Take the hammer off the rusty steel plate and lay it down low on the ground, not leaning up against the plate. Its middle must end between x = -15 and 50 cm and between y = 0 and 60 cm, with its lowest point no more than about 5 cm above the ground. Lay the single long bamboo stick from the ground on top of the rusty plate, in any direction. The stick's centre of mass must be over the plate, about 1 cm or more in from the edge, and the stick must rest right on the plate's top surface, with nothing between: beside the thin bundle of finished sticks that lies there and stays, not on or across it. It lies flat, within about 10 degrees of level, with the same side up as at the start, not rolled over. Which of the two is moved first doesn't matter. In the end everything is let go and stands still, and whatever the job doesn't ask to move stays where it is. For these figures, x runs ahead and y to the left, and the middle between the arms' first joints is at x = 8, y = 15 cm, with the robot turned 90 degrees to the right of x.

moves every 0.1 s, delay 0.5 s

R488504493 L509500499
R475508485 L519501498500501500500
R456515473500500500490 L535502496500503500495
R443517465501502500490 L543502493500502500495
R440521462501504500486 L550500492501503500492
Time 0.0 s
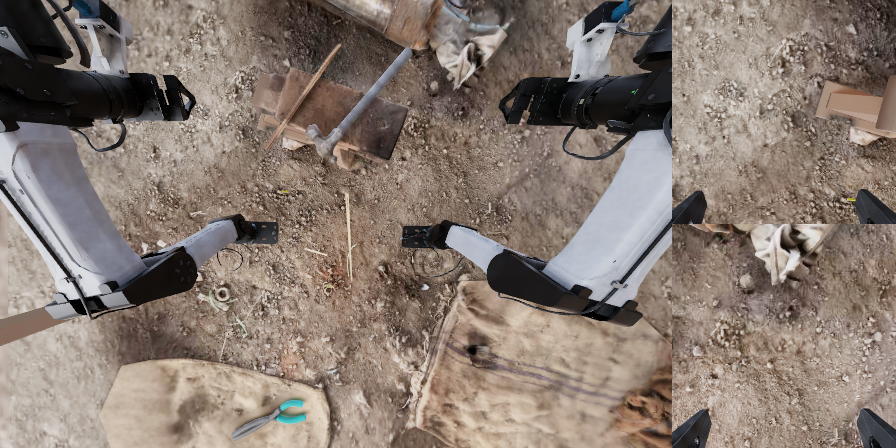C591 R592607304502589545600500495095 L418606309502589546600499498094

R443525464501506500491 L551499492502503500494
R449530466501509500485 L552498493502506500488
R452534467501510499489 L551497494502509500490
R456533465502511500485 L552495497503514500486
R458532463503511500490 L554493501504518500490
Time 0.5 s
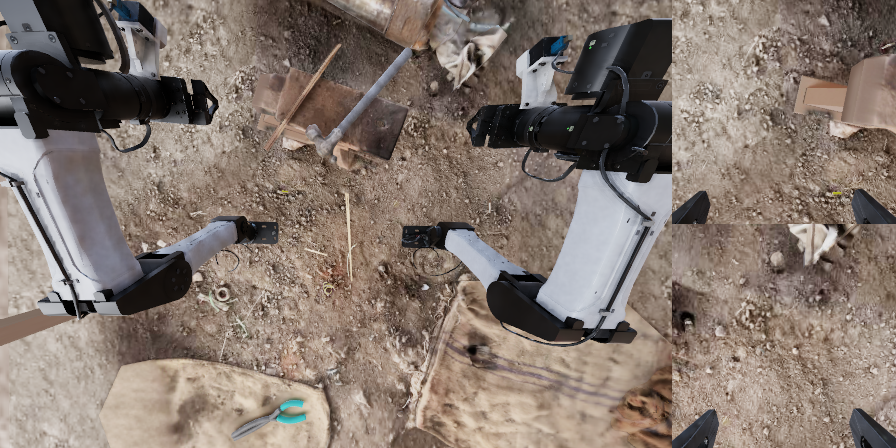C591 R575613295498590544600500503083 L432607308507589544599498488089

R459530459504512501487 L557491504505519499489
R459529456505512501492 L558490504506518498494
R459528454505513501490 L560492504506516498493
R459527452505513502494 L560492503505514498500
R458525451505513502492 L560493504505511498494
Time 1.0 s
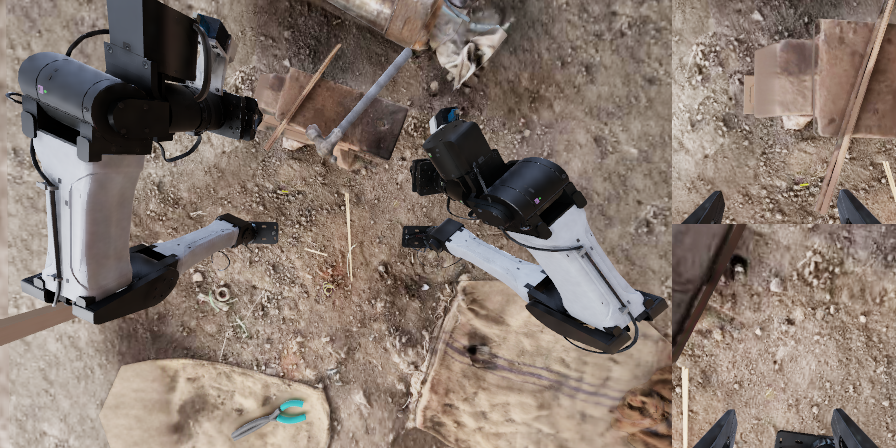C591 R549627277496592540599499512060 L456607303516590541595498468070

R458523450505512503495 L559493504505508498500
R458518453505511504494 L552494504504506498500
R457513455505510505500 L546494504504504498500
R465508464505508505500 L536494505503502497500
R472506472504507504500 L529495504503501498500
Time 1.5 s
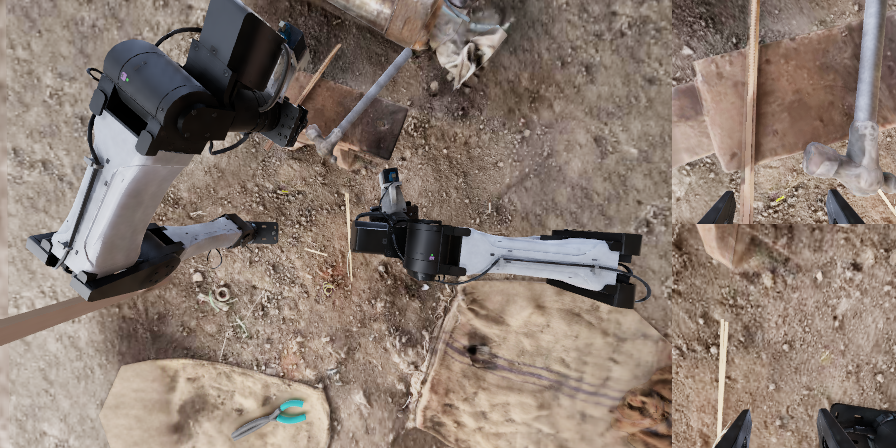C591 R528641254497592539599497513043 L480607301527589537582499443057

R487502487504505502500 L518495505503500498500
R495498497504504501500 L510495505503499498500
R502496503504502500500 L504495505503498498500
R503495504504501499500 L503495506503498498500
R503495504504500498500 L502495506503498498500
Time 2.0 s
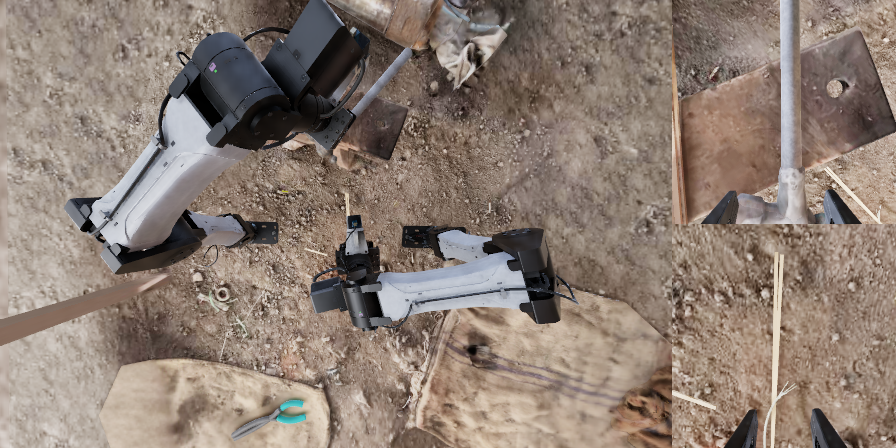C591 R510650233498591541600499507036 L500607299532588534575499434055

R503496504504500498500 L502495505503498499500
R503495504504500498500 L502495505502498499500
R503496504504500498500 L502495505502498499500
R503496504504500498500 L502496505
R503496504504499498500 L502497504
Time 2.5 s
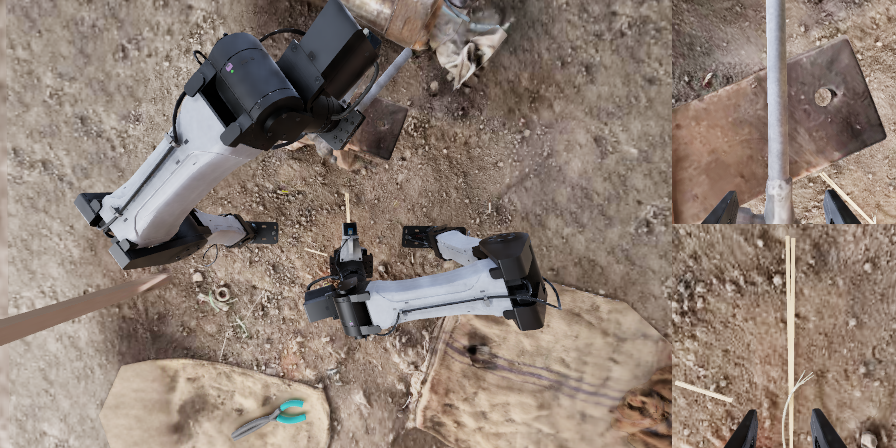C591 R507651230497591541600502503036 L503607299533588534574499433055

R503496504504499498500 L501497504
R503496504504499498500 L501498504
R503496504504499498500 L501498504
R503496504504499498500 L501498504
R503496504504499498500 L501497504
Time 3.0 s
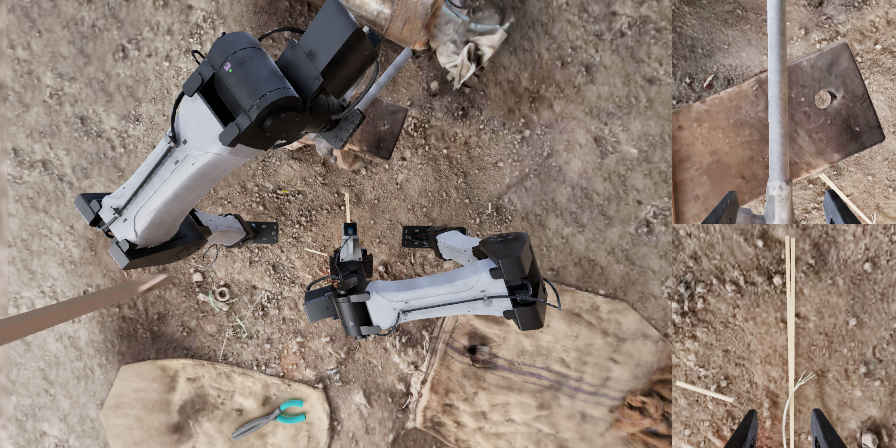C591 R507651230497591540600502503036 L503606300533588535574499433055

R504497503504500498500 L501498504
R504498503503500497500 L502498504
R503499502 L502497504
R502500502 L502498504
R502500501 L502498504
R502501501 L502498503
R502501501 L502498503
R502501501 L501498504
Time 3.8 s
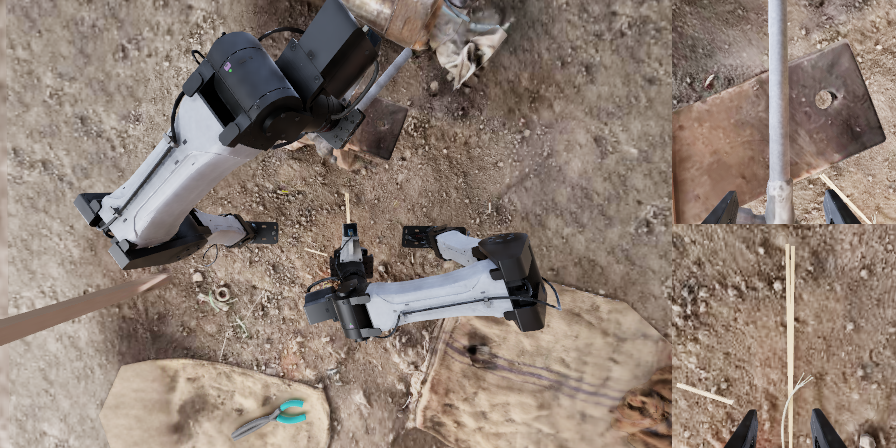C591 R507650231497590543600501503036 L503606300533588535575499434055

R502501501 L501498504
R502501501 L502498503
R502501501 L502498503
L502498503
L502498503
L502498503
R502514507 L504511508499499501494
R502527513 L506525513497499503494
R502529514 L506527512497499503500
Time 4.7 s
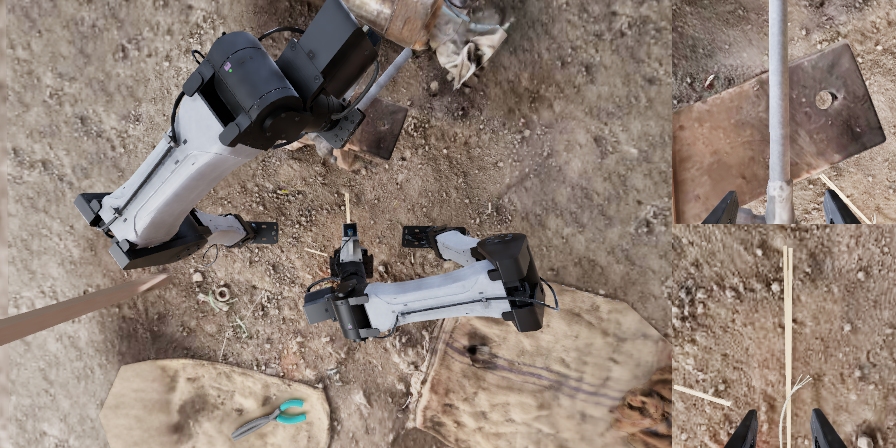C591 R508650231499590544600500503036 L503606300533588535575499434055

R498532514 L505531510497500503500
R493535513499499504500 L504529508
R495542514499499504500 L504529507499500500500
R493532510499499504500 L504521506
R490531507498499505494 L503510505
R489532505498499505494 L503503505
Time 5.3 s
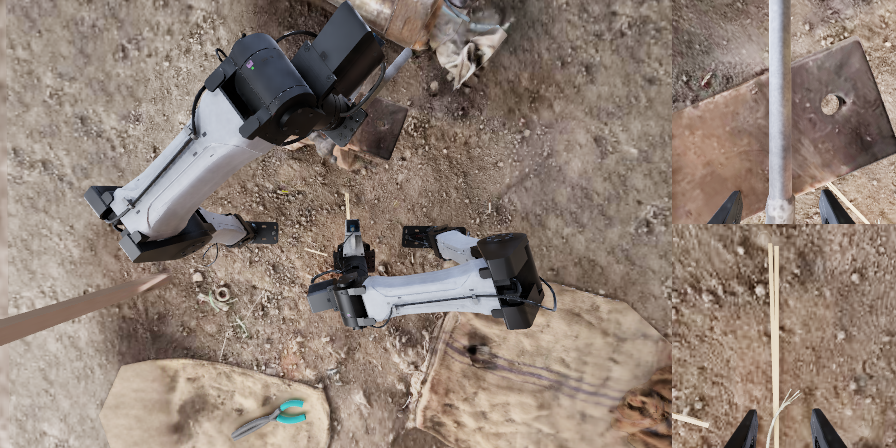C591 R511657234502589545600496502036 L504612302530589534575500434050

R492530505499499504500 L501506503
R494524503499499503500 L500510502
R492514502499499504500 L499509501
R493509502499499504500 L499504501
R494508501499499503470 L498503501500501499460
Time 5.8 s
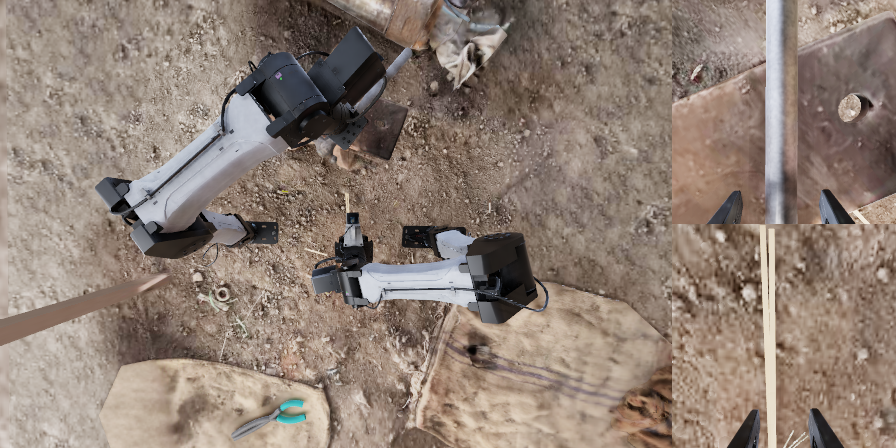C591 R511669238502589545600497502032 L505621303528591532576500435050

R496508501499499503470 L497503500499501500460
R500508501499500501489 L496503499499501500470
R501507502499500500494 L496502498499501500481
R501507502499500500494 L496502498499501500481
R501507502499500500494 L496502498499501500481
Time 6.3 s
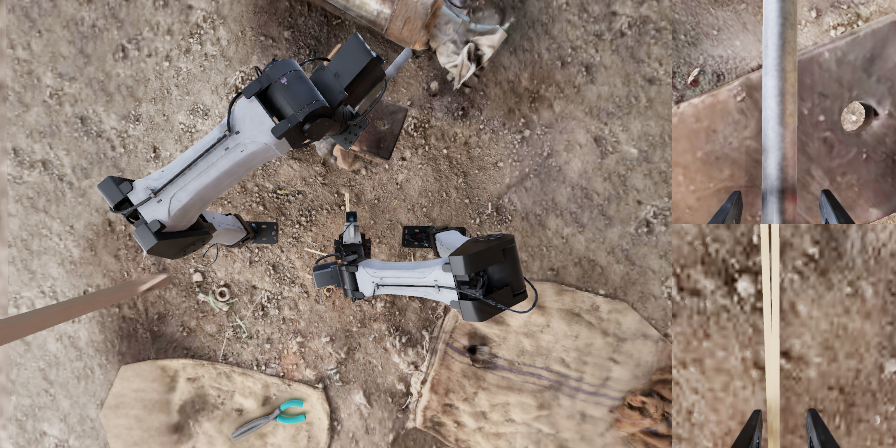C591 R510675239500589545600499502021 L506623304528590533576500435040

R501496501 L497492498500501498490
R501485501 L497482498502501497490
R501472497 L496465498504501496490
R500459492 L495448497505501494490
R500457493 L496437497506501493490
R505461495 L501432501508501491490
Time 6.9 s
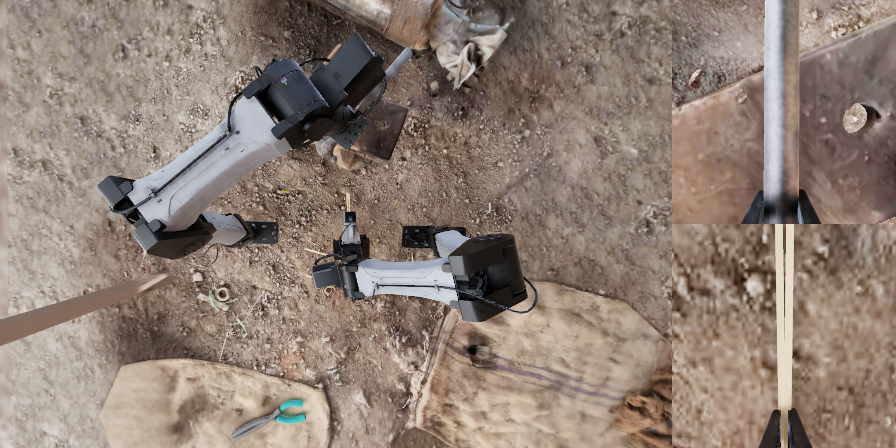C591 R509675239499589545600500503007 L506623304528590534576500435020

R511473510 L503449504508501492490
R512481520 L503469504506500495490
R509486524 L502484503504500497490
R507491519 L504485504504500496490
R506494515 L507480506506500494490
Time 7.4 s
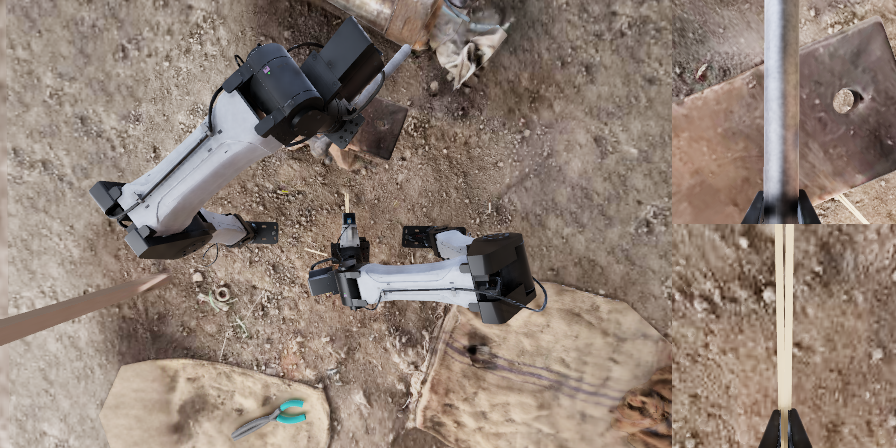C591 R508666238498589545600500503007 L504617302527591532576500434020

R506496514499497499494 L508476507507500492490
R506495515 L508476508508500492490
R505495514 L509476508508500492490
R504495511 L509475508508500492490
R503496510 L509476508508500492490
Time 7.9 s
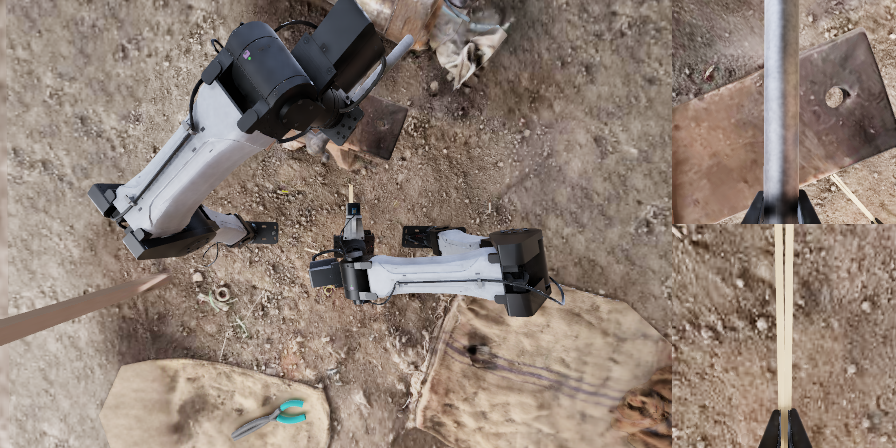C591 R510659243499590545600500501007 L503610301527591532575500434020

R503496510 L509475508508500492490
R503496511 L509476508508500492490
R502497508 L508476509508500492490
R501497505 L508476509508500492490
R500498502499499503494 L509475508508500492490
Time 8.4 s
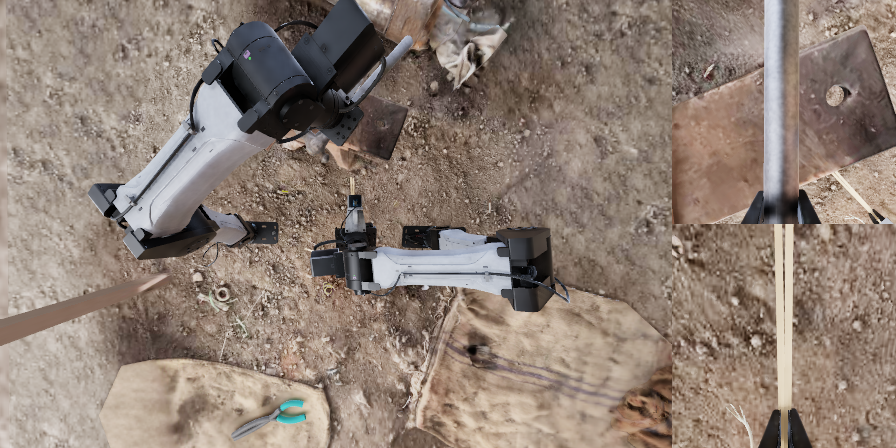C591 R511658248501590544600499502007 L503610301527591532575500434020

R500498502499499503494 L509476508508500492490
R500498502499499503494 L509475508508500492490
R499498502499499503494 L508475509508500492490
R499499502500499503494 L509475508508500492490
R499499502500500503494 L509476508508500492490
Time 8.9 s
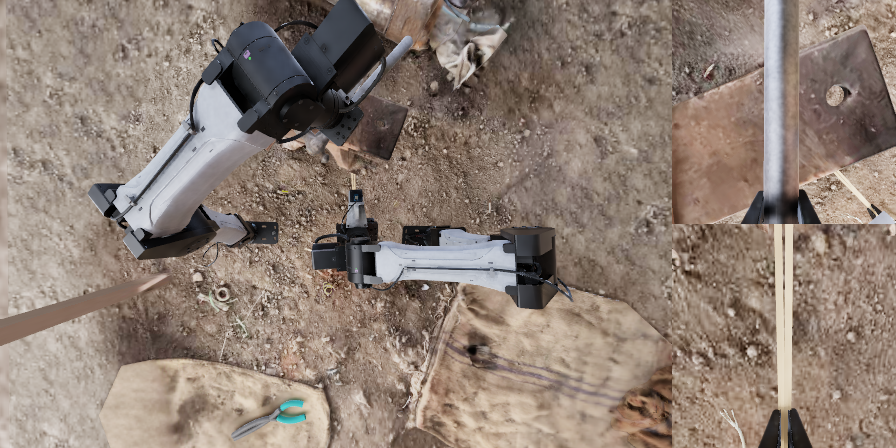C591 R512657250501590544600497502007 L503610301527591532575500434020

R499499502499500503494 L509476508508500492490
R499498502499500503494 L508476509508500492490
R499498502499500503494 L509476509508500492490
R499498502500500503494 L509476508508500492490
R499498502499500503494 L509476508508500492490
R499498502499500503494 L509476509508500491490
R500500500500500500494 L500500500500500500490
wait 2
L503494502502500498490
R499500502 L505489504504500495490
L505488505504500495490
L505488504504500495490
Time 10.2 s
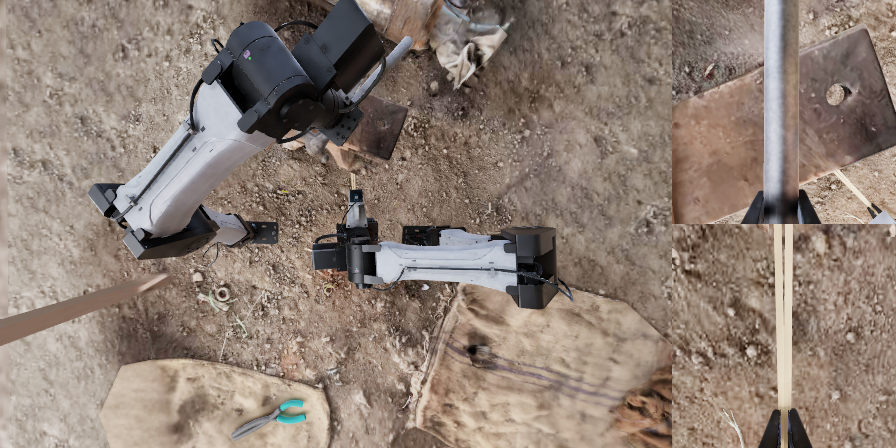C591 R513657250501590544600497503007 L502611301526591531575501434020

R503487496500493501494 L494484495505501494490
R506475491500486501494 L482481487507501493490
R517453489500475502494 L464474471509503490490
R525435486500466502494 L452462460512506487490
R537426496500464502494 L448457452514510484490
R545427506501464499494 L449460449515514484490
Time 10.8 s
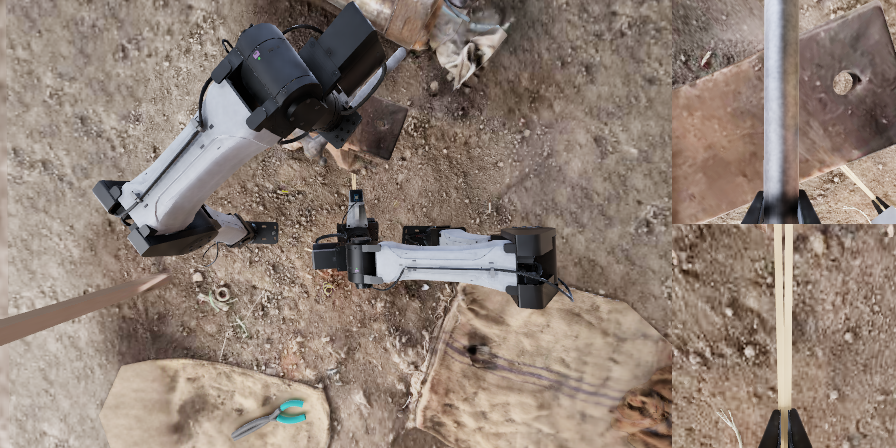C591 R513657250502590544600496503007 L501613300523593528575502434020

R547442521501468496494 L455476444512520486490
R544455531501472494494 L460490441510524489490
R533470535500475494494 L472507439508531491490
R521477532499473495494 L482518437507536491490
R506482532498471498494 L503535447505538493490
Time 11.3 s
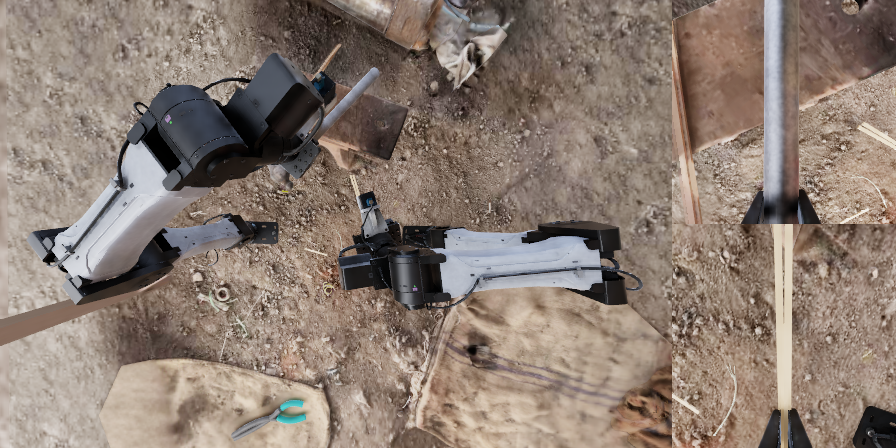C591 R520636248482589543594503533007 L483609285529590532572501431020

R495482534498468501494 L520545456503537495490
R482483540498465504494 L539551475503529495490
R470483546499461506494 L555550490503522493490
R460485550501458508494 L564545502503514489490
R454486552502457510494 L569542509503509488490
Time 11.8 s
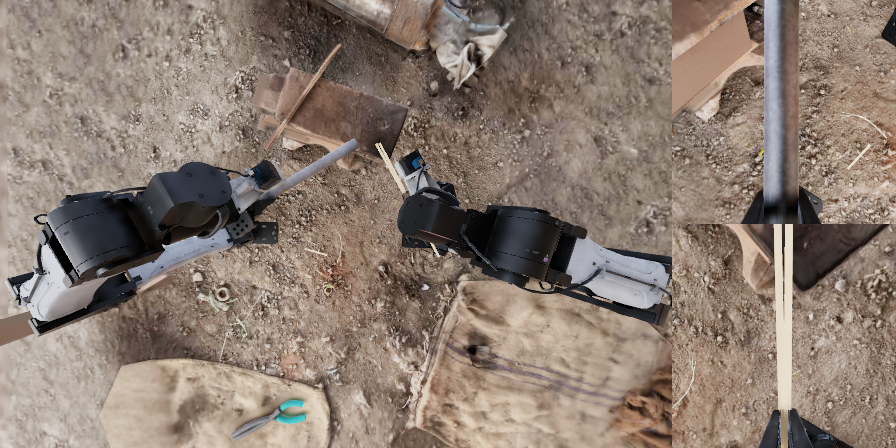C591 R539620264480589541587497549007 L464614259547585525544501410020

R451489547503457510494 L569538514503505487490
R452489542504459511494 L567535515503503486490
R455497532504464510494 L560529516504501485490
R460503525503469509494 L556525516504500484490
R469509515503476508494 L548520514504499484490
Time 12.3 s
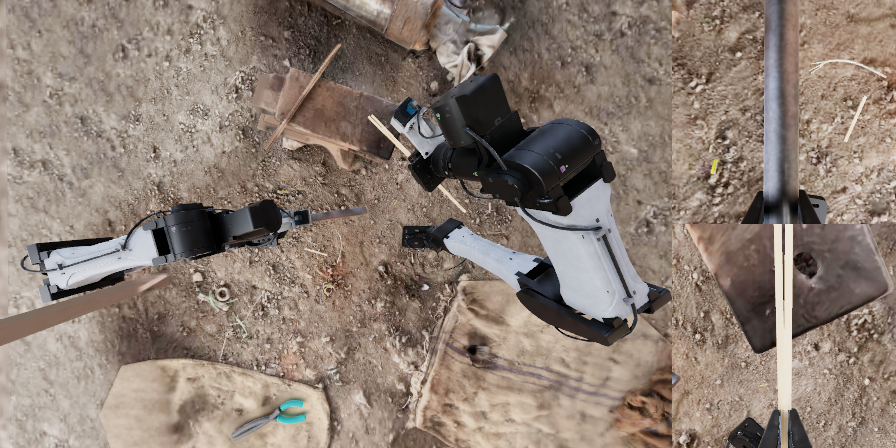C591 R539617284476593527570497572007 L469644249540592506513501401020

R475510511503482508494 L541517513504499485490
R481508506503488508494 L533512512503499486490
R484510503502492508494 L524511509502499489490
R485507502501494508494 L517506507502499492490
R488505500500496507494 L514507507502499493490
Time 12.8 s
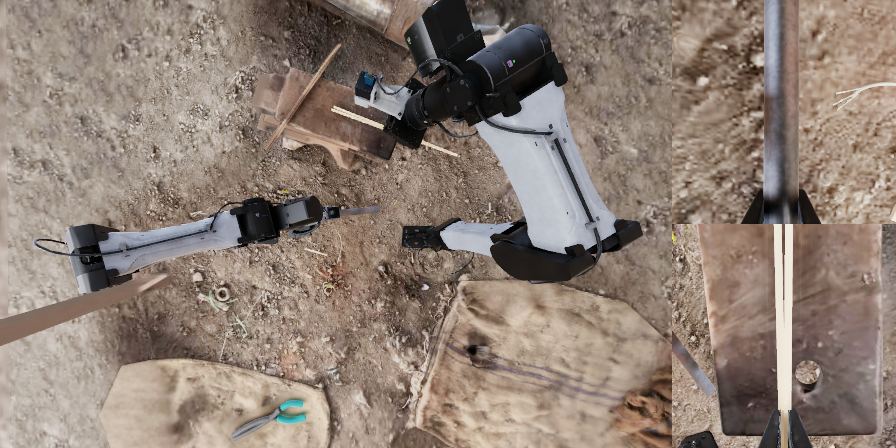C591 R527621299468594512537501593007 L483667252536593505511500401020

R500500500500500500494 L500500500500500500490
R500500500 L500500500
L499495500
R498499501 L499495500
R498499500 L499495500500500500533
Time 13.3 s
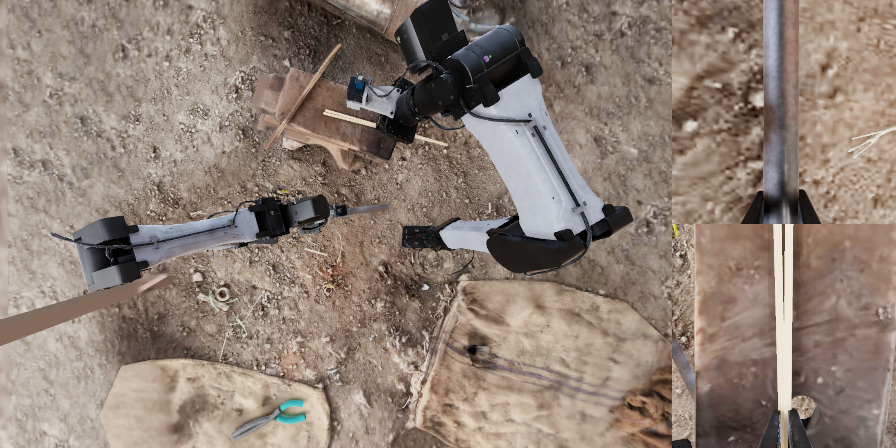C591 R524624302465593511528499596007 L489672254542590505511500401020

R498498500 L500494500500500500533
R498498500500499501530 L500494500500500500526
R498498500500499501530 L500494500
R496497500500499502521 L499483500
R494497500499499503500 L498472500
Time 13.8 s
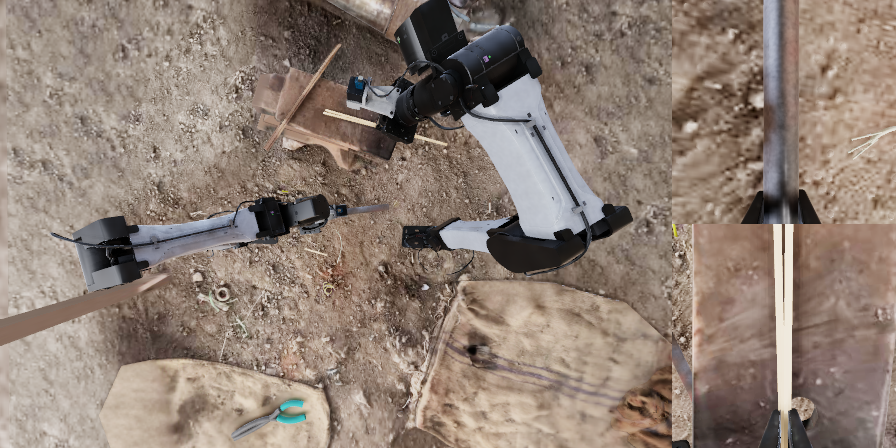C591 R524624302465593511528499596007 L489672254543590505511500401023

R494484500500499505500 L493455499
R494471500501499507500 L486446497
R498452498503499513500 L478452496499500504500
R502440495503498519500 L473462495498500507500
R502451493502497518500 L474484495498500509500
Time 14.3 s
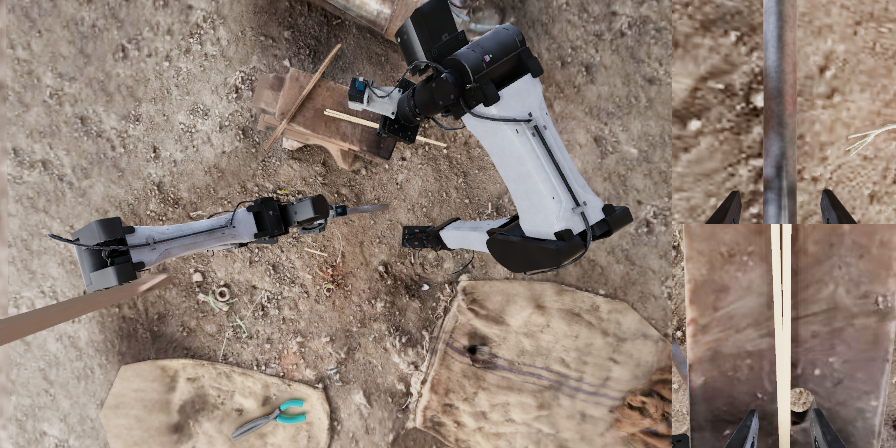C591 R526625302468594511529498596035 L489670254543590505511500401051

R499464490501496516500 L479498496498500509500
R494477487500495513500 L485504497498500507500
R492479489501495513500 L490502498499501504500
R492477492502495513500 L494501499
R493474493504496513500 L495500500
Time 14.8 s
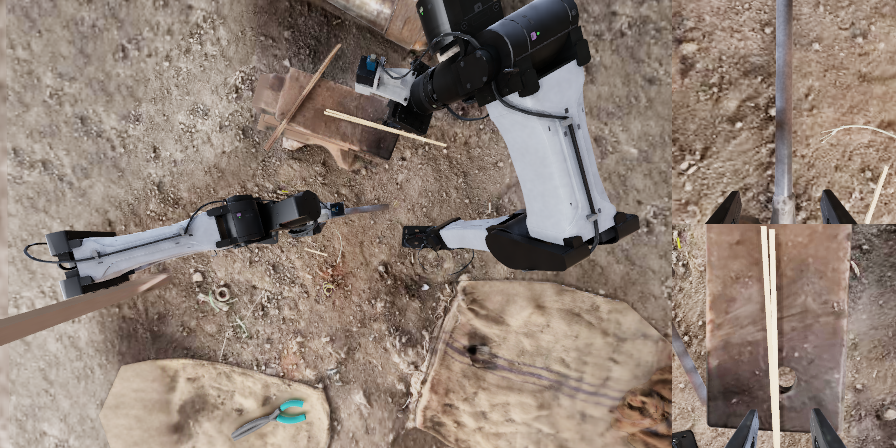C591 R528612304463591516531496595035 L488649254548587507512501401051

R493475494504496513500 L496500500
R492479493504496512500 L495500500
R492481494504496510500 L496500500
R491483495503496509500 L496500500
R491484496503496509500 L496500500
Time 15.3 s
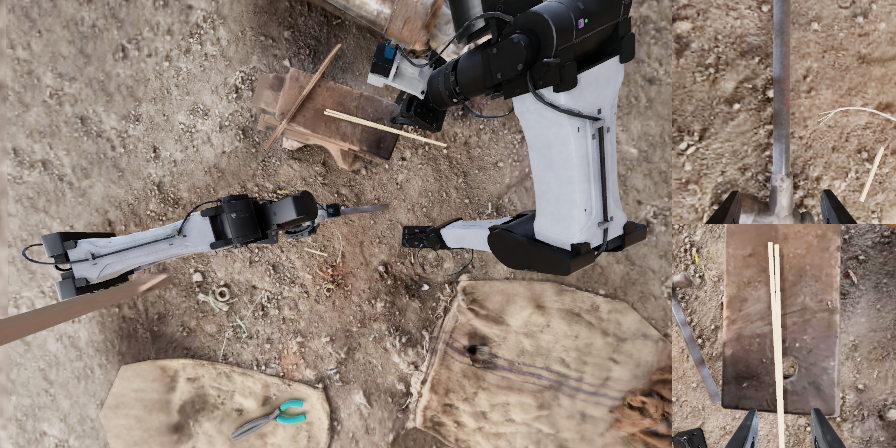C591 R529608302457589514531500595035 L485649253544590506512501401051

R491485496503496509500 L496500500
R491486496503496509500 L496500500
R491486496503496509500 L496499500
R491486497503497509500 L497499499
R492486497503497509500 L499499499
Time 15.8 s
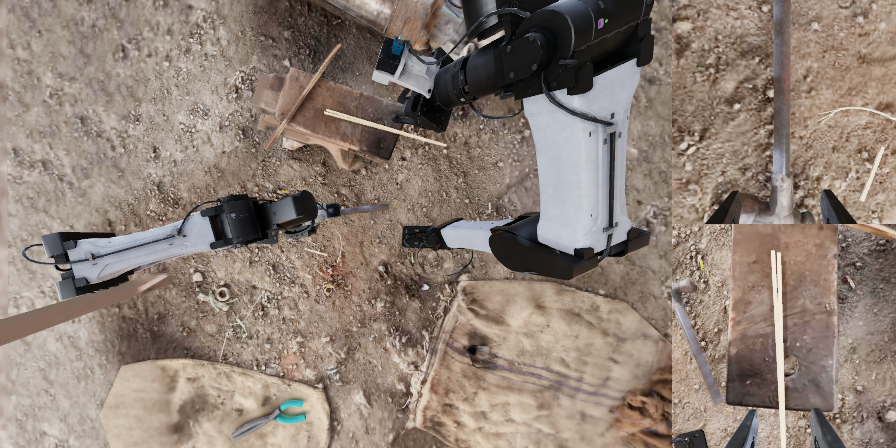C591 R530606302454588515531500595035 L485649253544590506512501401051

R492487497503497508500
R492486497503497508500
R491486496503497508500
R491487496503497508500
R491486497503497508500
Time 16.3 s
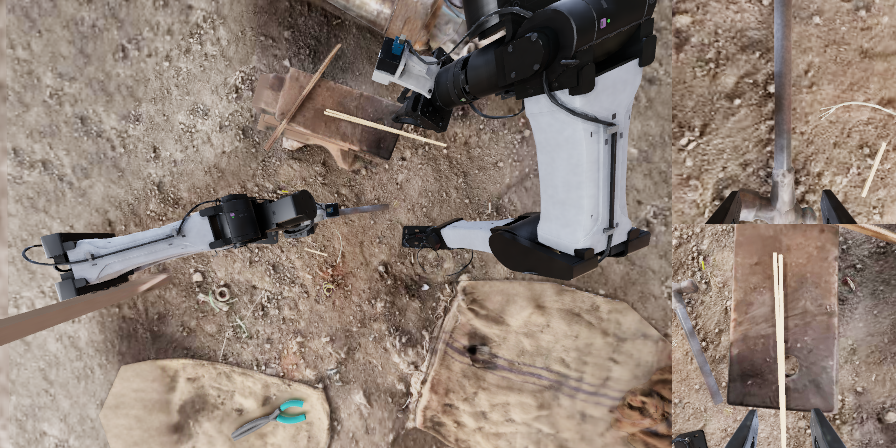C591 R529605302454587515530500595035 L484649253542590506511501401051

R492487497503497508500
R492487497503497508500
R491486497503497508500
R491487496503497508500
R491486497503497509500
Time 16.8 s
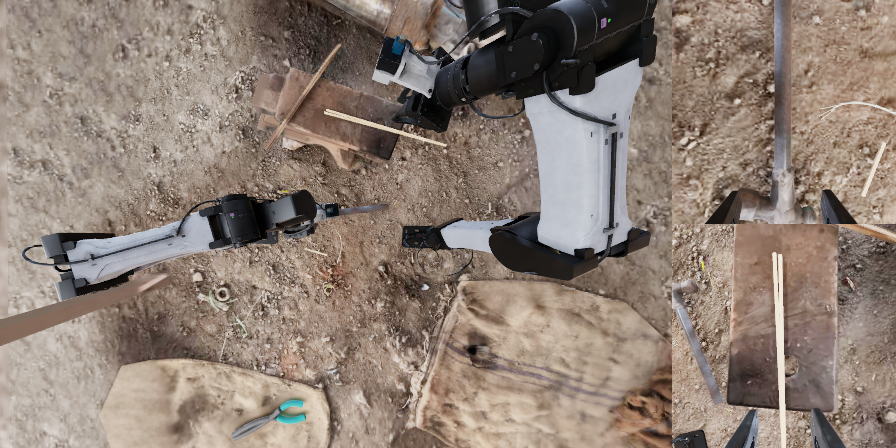C591 R530605302454587515530500595035 L484649253542590506511501401051

R492487497503497508500
R491486497503497508500
R491487496503497508500
R491486496503497509500
R491487497503497508500
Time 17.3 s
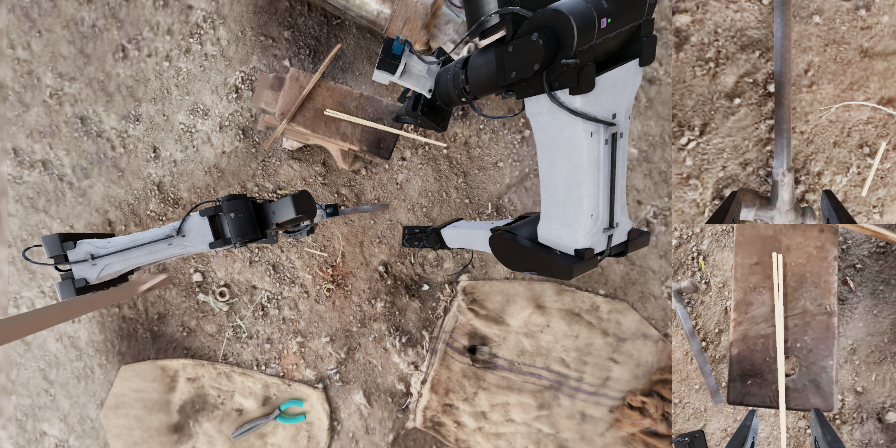C591 R530605302454587515530500595035 L484649253542590506511501401051

R491486497503497508500
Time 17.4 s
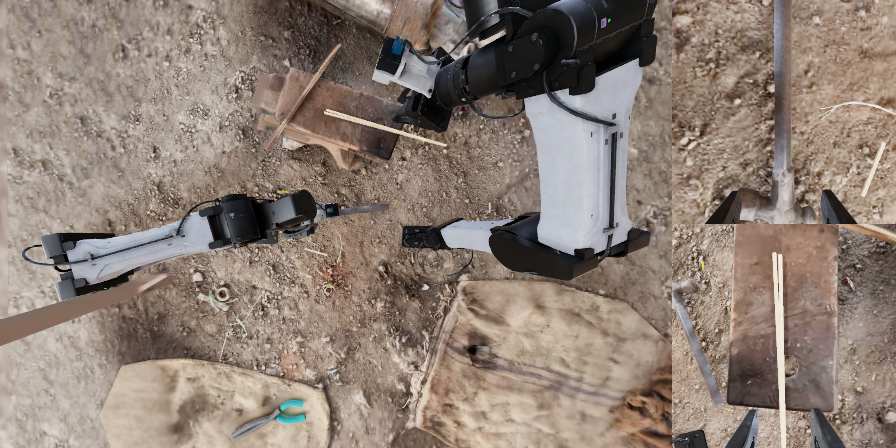C591 R530605302454587515530500595035 L484649253543590506511501401051

done
